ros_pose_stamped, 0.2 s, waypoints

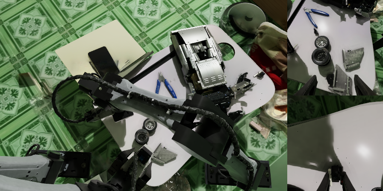R 196 96 17, 0 0 -100, 91 42 0, 22. L 34 20 93, 57 -41 -71, -60 -80 -2, 64. Camera 59 -3 728, 26 4 -97, 4 -100 -2
right_pose: {position: {x: 0.1960, y: 0.0965, z: 0.0172}, orientation: {x: 0.539, y: 0.842, z: -0.001, w: 0.002}}
right_gripper: {position: 0.0216}
left_pose: {position: {x: 0.0339, y: 0.0205, z: 0.0932}, orientation: {x: 0.876, y: -0.297, z: 0.362, w: 0.111}}
left_gripper: {position: 0.0635}

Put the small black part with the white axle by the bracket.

right_pose: {position: {x: 0.2067, y: 0.0697, z: 0.0762}, orientation: {x: 0.580, y: 0.815, z: -0.005, w: 0.002}}
right_gripper: {position: 0.0000}
left_pose: {position: {x: 0.0343, y: 0.0212, z: 0.0922}, orientation: {x: 0.876, y: -0.297, z: 0.362, w: 0.111}}
left_gripper: {position: 0.0638}
